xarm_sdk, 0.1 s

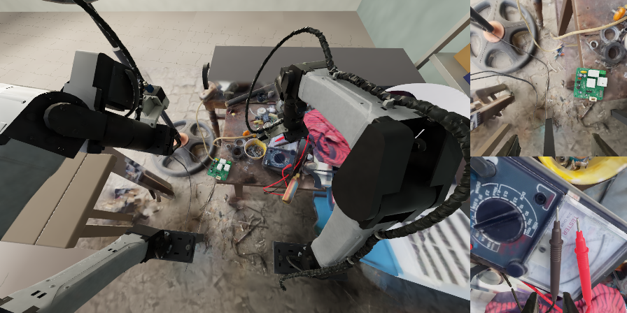R 375 -172 111, 2 -20 -98, 96 27 -3, 22. L 260 195 232, 42 -6 -91, -12 -99 1, 60. Camera 66 -18 574, 43 7 -90, 9 -100 -3
right.set_servo_cartesian([375.1, -171.8, 110.6, -178.0, 11.7, 106.2])
right.set_gripper_position(201)
left.set_servo_cartesian([260.2, 194.8, 231.8, 179.1, -25.0, -6.5])
left.set_gripper_position(549)

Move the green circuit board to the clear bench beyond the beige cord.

right.set_servo_cartesian([365.3, -172.6, 141.0, -181.3, 7.5, 99.7])
right.set_gripper_position(198)
left.set_servo_cartesian([260.4, 171.3, 208.5, 179.9, -26.4, -6.9])
left.set_gripper_position(543)
